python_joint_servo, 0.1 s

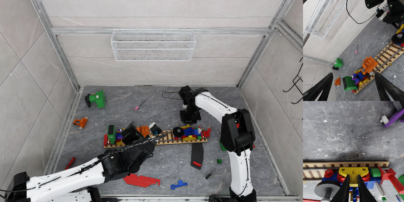R joints 23 125 102 -67 1 18, 393 -145 70, 1 -1 -100, 7 -100 1, 17. L joints -63 60 44 -20 -52 15, 248 109 248, 92 -10 -37, -33 -67 -66, 88. Camera -120 65 888, 64 -1 -77, 0 -100 1
right.servo_j([0.396, 2.184, 1.783, -1.166, 0.015, 0.316])
right.gripper.move(0.017)
left.servo_j([-1.104, 1.054, 0.760, -0.348, -0.914, 0.269])
left.gripper.move(0.088)

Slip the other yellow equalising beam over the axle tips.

right.servo_j([0.396, 2.184, 1.783, -1.167, 0.014, 0.316])
right.gripper.move(0.006)
left.gripper.move(0.089)
